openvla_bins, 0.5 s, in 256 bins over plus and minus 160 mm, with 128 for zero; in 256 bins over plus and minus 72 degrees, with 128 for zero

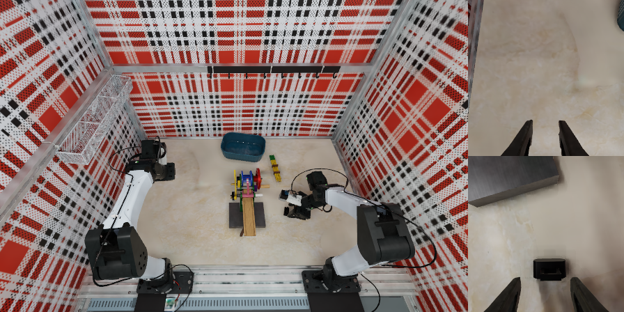R 251 240 908, -48 47 74, 26 -73 63, 50. L -278 72 850, -4 13 99, 100 -6 5, 27. Camera 895, 0 -64 -77

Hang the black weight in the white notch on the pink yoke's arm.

125 131 133 128 128 128 140 128 128 128 128 128 128 77
